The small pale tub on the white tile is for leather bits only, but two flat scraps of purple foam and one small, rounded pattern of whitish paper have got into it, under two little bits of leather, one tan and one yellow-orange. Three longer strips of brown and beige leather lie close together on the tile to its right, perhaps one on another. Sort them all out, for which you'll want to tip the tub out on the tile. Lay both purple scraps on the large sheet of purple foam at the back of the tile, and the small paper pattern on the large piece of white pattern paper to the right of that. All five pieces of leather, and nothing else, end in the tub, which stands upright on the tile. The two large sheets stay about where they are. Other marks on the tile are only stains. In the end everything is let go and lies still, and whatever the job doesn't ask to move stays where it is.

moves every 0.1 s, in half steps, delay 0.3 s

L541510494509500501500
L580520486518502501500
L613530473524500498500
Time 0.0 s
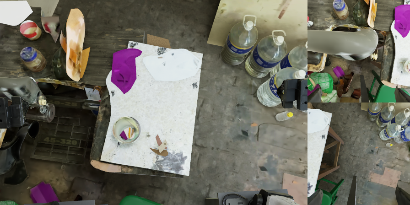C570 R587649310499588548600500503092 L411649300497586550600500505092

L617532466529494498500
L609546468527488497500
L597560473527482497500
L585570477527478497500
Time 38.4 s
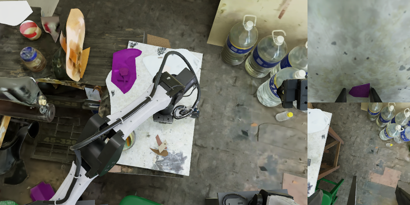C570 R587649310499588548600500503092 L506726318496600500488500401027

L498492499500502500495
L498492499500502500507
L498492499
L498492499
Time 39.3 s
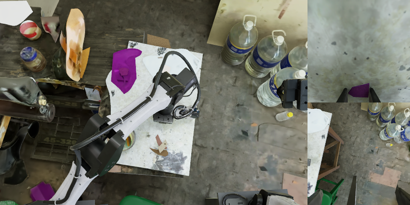C570 R587649310499588548600500503092 L506726318496600500488499401026

L502492501
L498454503
L496416507504500498500
L480400546512500491500
L463396585520498486500
L426414608520498486500
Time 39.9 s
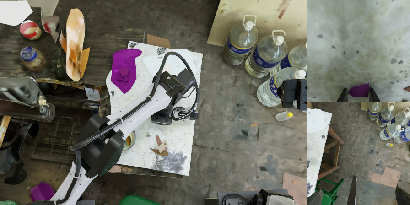C570 R587649310499588548600500503092 L503725315492600496487495401026

L414424621522500485500
L408436620523504488500
L413438618525506489500
L416448613523508492500
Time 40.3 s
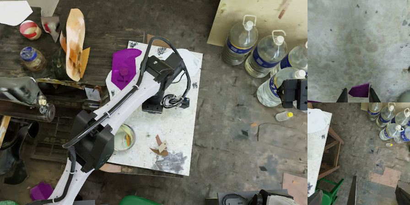C570 R587649310499588548600500503092 L494717325494600496490495401026

L414466609519508495500
L434510582514508499500
L454544556509506501500
L479548529506506501500
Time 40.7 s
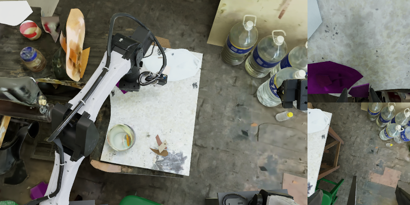C570 R587649310499588548600500503092 L478709342499600504491504401026

L496546511502506504500
L499538506
L501532510
L500528507
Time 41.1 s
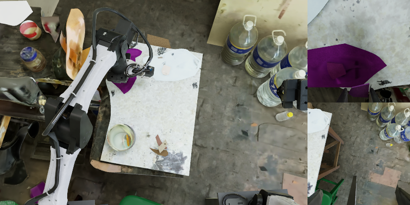C570 R587649310499588548600500503092 L470715350500600507489507401026

L499522509
L501512510
L501502510506500501500
L501498510506500501500
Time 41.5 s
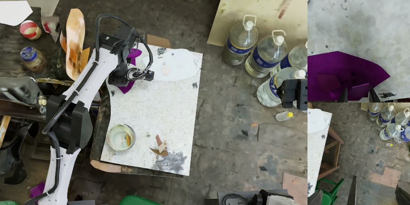C570 R587649310499588548600500503092 L470721350500600506488506401026

L500498512506500501500
L502496513507500500500
L502496513507500500500
L499496506
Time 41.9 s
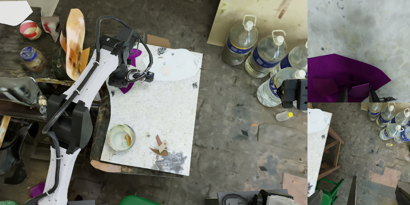C570 R587649310499588548600500503092 L470722350500600505488505401026

L500494504
L500492504
L500490504
L501490503
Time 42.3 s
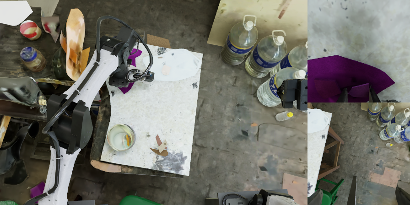C570 R587649310499588548600500503092 L470723350500600507488507401026

L501490503
L501490503
L502490504
L511462488503492499514
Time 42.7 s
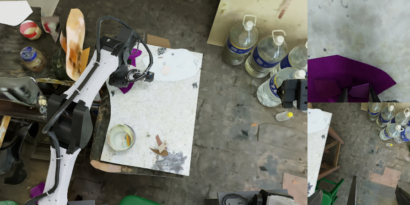C570 R587649310499588548600500503092 L470723351499600507488507401026

L520432473500484500509
L549434436501466498500
L579446412505450496500
L592470385502438497500
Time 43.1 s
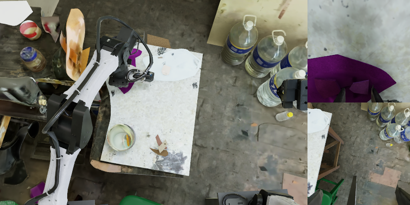C570 R587649310499588548600500503092 L470722350499600506489506401034

L591490375498430499500
L582504374496424500500
L577506378497420501500
L578502381498418499500
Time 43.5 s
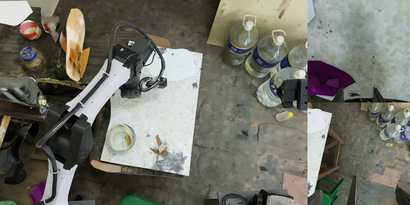C570 R587649310499588548600500503092 L482714334498600507507507400035

L581500380499418497500
L580504382499420497500
L579510384498420499500
L557530413498428499500
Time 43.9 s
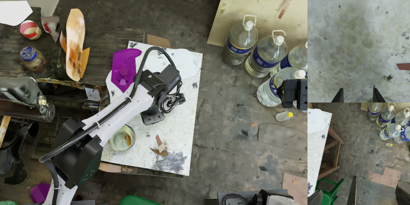C570 R587649310499588548600500503092 L496715312495600503538505408035

L537548440497436498500
L512548468496454500500
L498540483495470501500
L496534491495482501500
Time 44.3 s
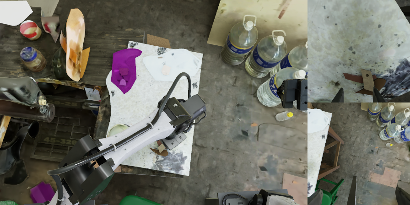C570 R587649310499588548600500503092 L508717295494600503564506423035

L497532494495490501500
L497532498494492503500
L497532501494494503500
L496536502494494503500
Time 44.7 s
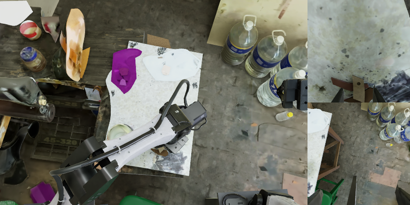C570 R587649310499588548600500503092 L509721293495600503574505433035

L498542503495496504500
L494540499493496505500
L490540497492496507500
L489538496492496507500
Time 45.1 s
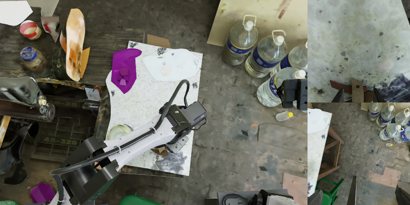C570 R587649310499588548600500503092 L510722294497600504575505434035

L489536496492496507500
L489536496492496507500
L489536496492496507500
L490530497493496508500
L495516497495496504500
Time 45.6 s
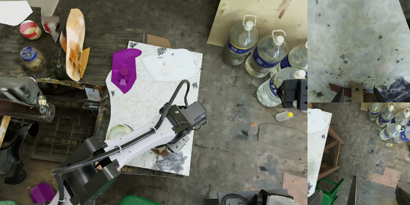C570 R587649310499588548600500503092 L510723294497600504575504434035

L498508499
L498508499
L498508499
L498508499
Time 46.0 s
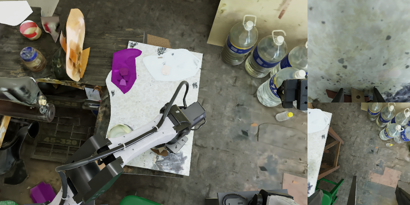C570 R587649310499588548600500503092 L509726294495600501575505434035

L500506500
L500506500
L500506500
L498506499
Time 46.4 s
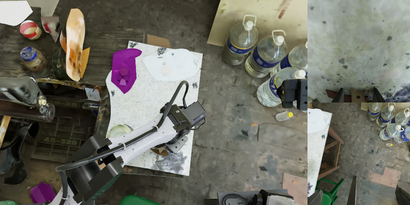C570 R587649310499588548600500503092 L509726294495600501576505435035

L498506499
L498506499
L496504495499502502495
L494502494499502502495
L495502493499502502493
L496502491499502502493
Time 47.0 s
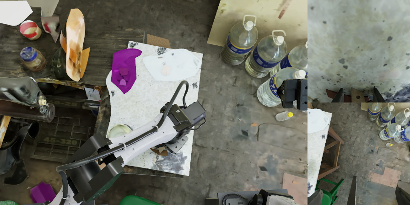C570 R587649310499588548600500503092 L509726294495600501576505435034

L499502490499502502493
L499500490500502500493
L500496488500504500493
L501490487498504499493
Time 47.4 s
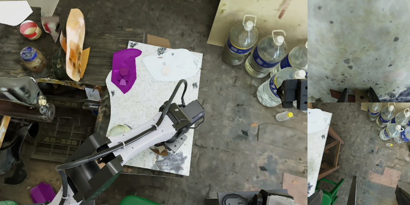C570 R587649310499588548600500503092 L508726295494600501577505436024

L504490486498504499493
L504490486497504498495
L505490487498504496495
L507490488498504496507
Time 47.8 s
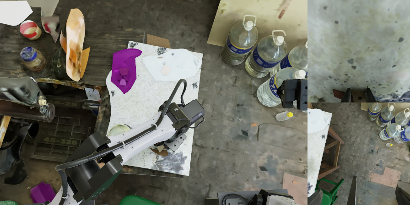C570 R587649310499588548600500503092 L508726295493600502577506437018

L505490487
L505490487
L507492488
L506492490
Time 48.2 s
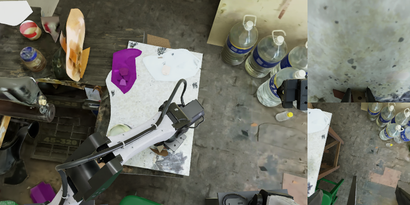C570 R587649310499588548600500503092 L508726295493600502577506437018

L506492490
L506492490
L506492490
L504492493
L504494498
L501494503
L500494504
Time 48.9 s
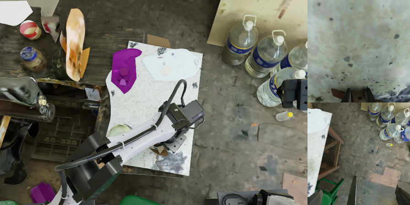C570 R587649310499588548600500503092 L508726294494600500576504436018

L499494506
L499494506
L498494508
L499494509
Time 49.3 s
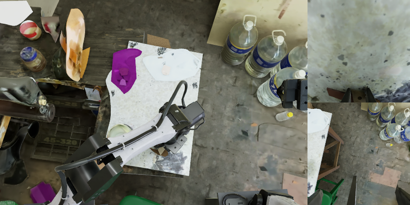C570 R587649310499588548600500503092 L509726293495600499576503435018

L498494508
L498494508
L498458508
L495422509
L498380515506498497500
L506354529512500491500
L485356533513500489500
L462370534511500488500
L422414536508498493500
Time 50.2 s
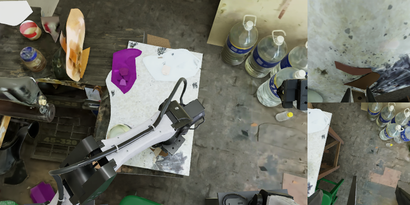C570 R587649310499588548600500503092 L505715290490599495576505435018

L395448541508498493500
L372482534
L367504530
L398526524
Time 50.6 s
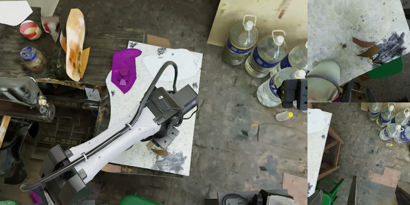C570 R587649310499588548600500503092 L497695292494600498576503435018

L425540521503506502500
L459548518502504504500
L479548513501504505500
L489546515
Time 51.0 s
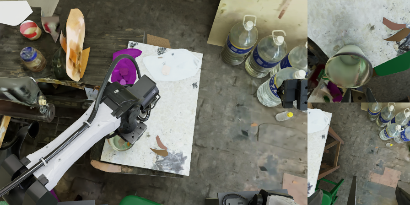C570 R587649310499588548600500503092 L478695294497600499577502437017

L491550516
L492556514
L492562514501498505500
L493560512500498507500
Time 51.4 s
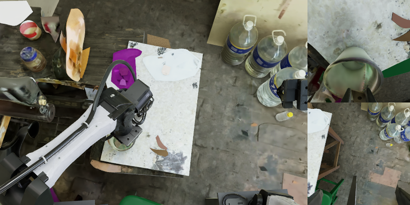C570 R587649310499588548600500503092 L476702294497600499576502435017

L492558509498498508500
L490546510498498508500
L488536509498496508500
L490526510498496508500
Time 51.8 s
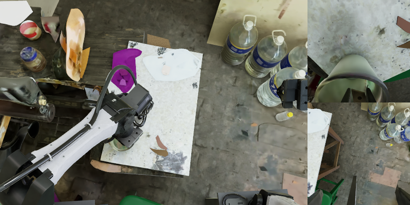C570 R587649310499588548600500503092 L476709295498600501575502434017

L491524511498498508500
L490524513499498509500
L490524513499496509500
L493518512501498505500
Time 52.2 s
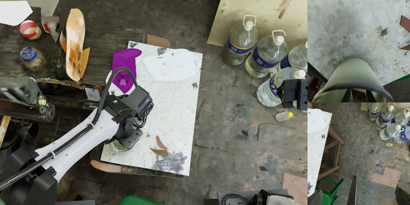C570 R587649310499588548600500503092 L476711295498600500575502434017

L497508510
L497502505
L496502502
hold
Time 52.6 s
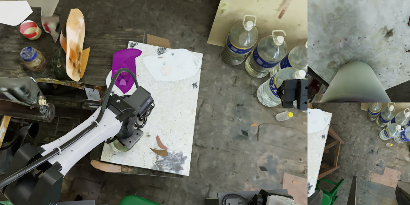C570 R587649310499588548600500503092 L475714295495600500575503434017

hold
hold
hold
hold
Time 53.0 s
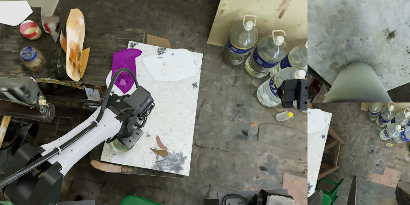C570 R587649310499588548600500503092 L475714296495600501575504435017

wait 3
L502466501498502499519
L504434500497504501519
L518414506500530500510
L537408517506556494500
L553428512503576495500
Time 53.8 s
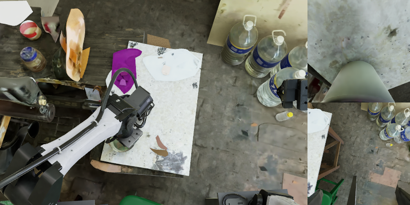C570 R587649310499588548600500503092 L474713295493600498576504435030

L570444503502588497500
L583472497500594500500
L583490492499594502500
L581500491498594503500
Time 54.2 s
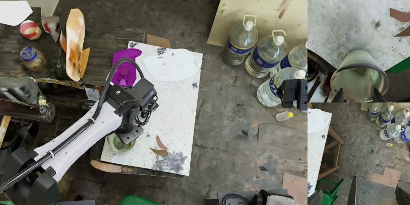C570 R587649310499588548600500503092 L477701296493600499559504420035

L578502492498594503500
L575508490498594503500
L573516489496594502500
L565528487496594502500
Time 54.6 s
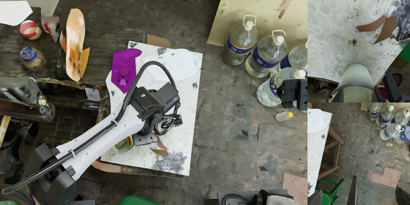C570 R587649310499588548600500503092 L490702295491600501518502402035

L558538487497596501500
L548546489497596501500
L536554486496596502500
L516566484495594509500
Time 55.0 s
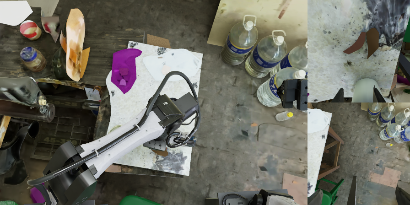C570 R587649310499588548600500503092 L499707294488599502474499403035

L506570485494592510500
L501552487494568510500
L500534488494544506500
L503520490496526502500
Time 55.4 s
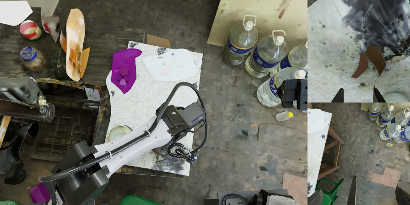C570 R587649310499588548600500503092 L505717294491599507435500424035

L505516491497516501500
L502516492497510501500
L499518495498508503500
L498518496498506503500
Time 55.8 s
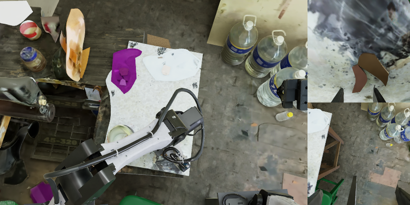C570 R587649310499588548600500503092 L504723294490599507421497438035

L497520498497506501500
L498514496
L499508495496506502500
L500504496
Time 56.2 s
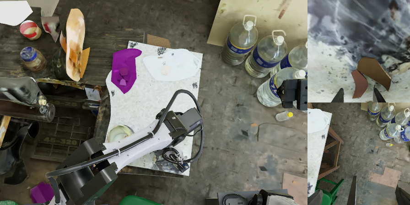C570 R587649310499588548600500503092 L504725294490599507420497440035

L500504496
L502504497
L500504496
L502504497
L503504499
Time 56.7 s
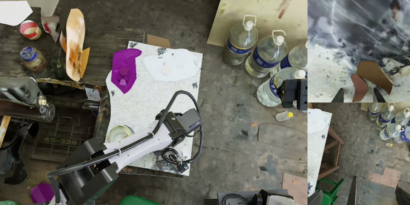C570 R587649310499588548600500503092 L504726294490599508419497441035

L503504499
L503504499
L503504499
L502504497
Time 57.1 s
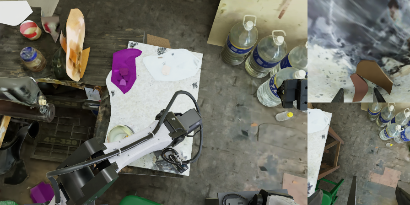C570 R587649310499588548600500503092 L504726294490599508419496442035

L501504498
L499504497
L501504494500498500495
L502504492500498500495
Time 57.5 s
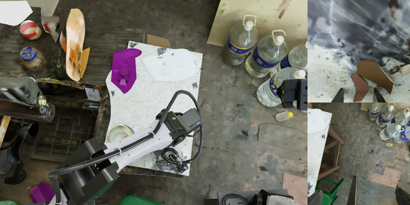C570 R587649310499588548600500503092 L504726294490599507418496442035

L501504491500498500493
L498502492499498502493
L496502491497498501493
L498500492497498501493
L498496492500498500493
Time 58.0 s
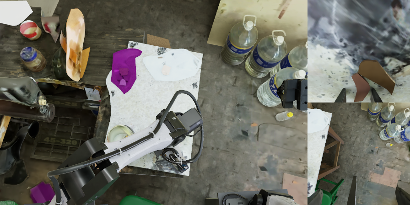C570 R587649310499588548600500503092 L505726294490599508418497442028

L500490493500498500493
L500490493500498500495
L500492493500498500495
L500492493500498500507
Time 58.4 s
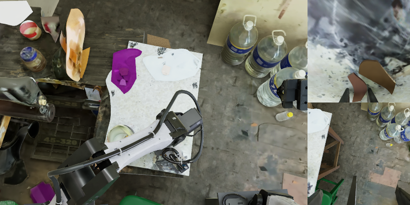C570 R587649310499588548600500503092 L505726294490599508418497442021

L500492493
L500492493
L500490493
L500492493
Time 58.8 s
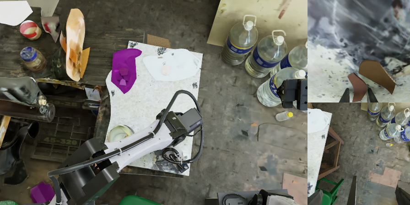C570 R587649310499588548600500503092 L505726294490599508418497442021

L501492494
L502492497
L503492499
L502492501
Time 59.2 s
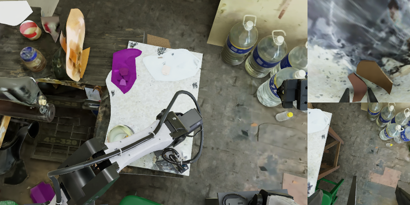C570 R587649310499588548600500503092 L504726293489599507419496442021

L502494501
L502492501
L502494501
L502494501
L502494501
L502494501
L502494501
L502494501
L500458500499498497500
L497422501
L500382507500494493500
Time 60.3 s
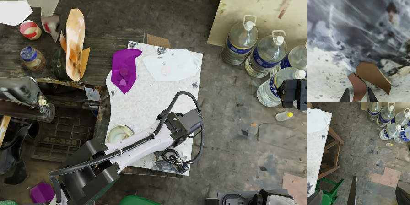C570 R587649310499588548600500503092 L504726293489599507419495442021

L512358519503492483500
L492358521501490482500
L469370521500488484500
L429412523499488486500
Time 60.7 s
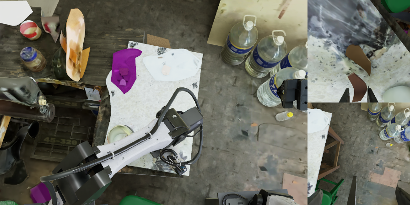C570 R587649310499588548600500503092 L501715291485599503419490442021

L403448525498490487500
L380482516495492493500
L376504514494496494500
L406528510493498496500
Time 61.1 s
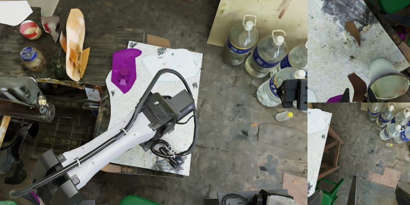C570 R587649310499588548600500503092 L494695292492600502423495436021

L433542508495502497500
L468550503495504497500
L487550499497504498500
L496546502
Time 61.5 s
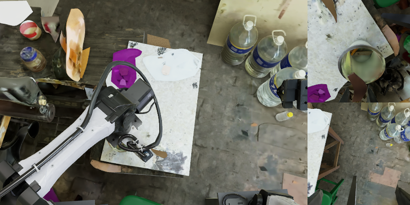C570 R587649310499588548600500503092 L474695294495600500428496431021

L498546503
L498550503
L499556502
L498556499
